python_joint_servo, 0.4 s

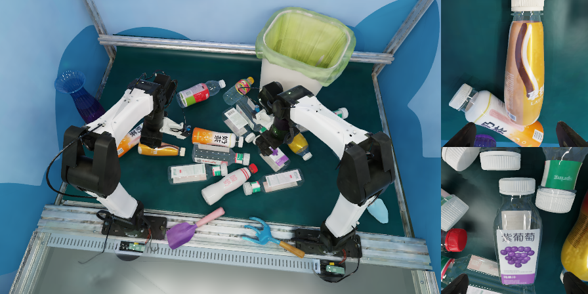R joints 35 103 84 -71 0 -10, 279 -124 101, 0 -1 -100, 68 -73 1, 87. L joints -13 92 70 -68 -11 77, 279 276 101, 3 19 -98, -100 0 -4, 72. Camera -148 26 890, 46 3 -89, 8 -100 1
right.servo_j([0.605, 1.794, 1.472, -1.236, 0.004, -0.168])
right.gripper.move(0.087)
left.servo_j([-0.222, 1.601, 1.224, -1.192, -0.187, 1.345])
left.gripper.move(0.072)

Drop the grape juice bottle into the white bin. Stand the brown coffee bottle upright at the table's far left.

right.servo_j([0.599, 1.791, 1.321, -1.097, 0.007, -0.173])
left.servo_j([-0.264, 1.645, 1.121, -1.110, -0.183, 1.300])
left.gripper.move(0.071)
